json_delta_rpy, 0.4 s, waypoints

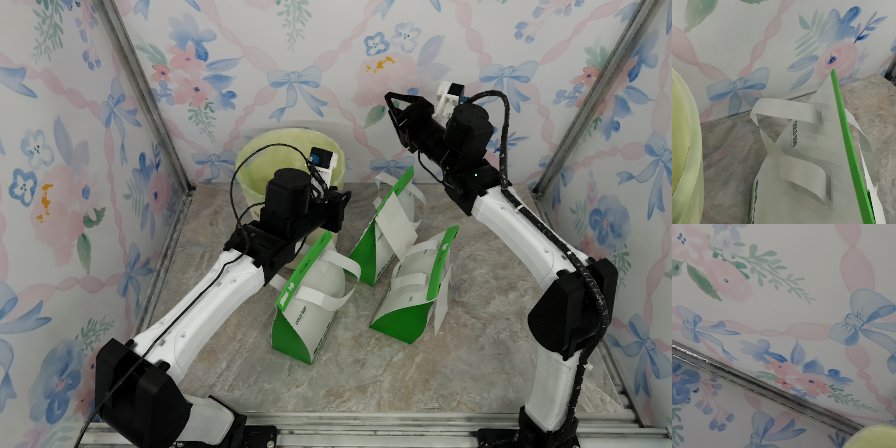R 535 -23 458, 79 60 11, 33 -27 -90, 46. L 391 82 349, 80 -52 -32, -50 -86 15, 24. Camera -143 84 899, 64 1 -77, 1 -100 0

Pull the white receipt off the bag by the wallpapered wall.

{"right": {"position": {"x": 9.2, "y": -42.9, "z": 18.8}, "rotation": {"roll": 12.9, "pitch": 8.9, "yaw": 1.8}, "grip": 0.51}, "left": {"position": {"x": -21.2, "y": -48.2, "z": -39.2}, "rotation": {"roll": -3.9, "pitch": 13.8, "yaw": 1.6}}}
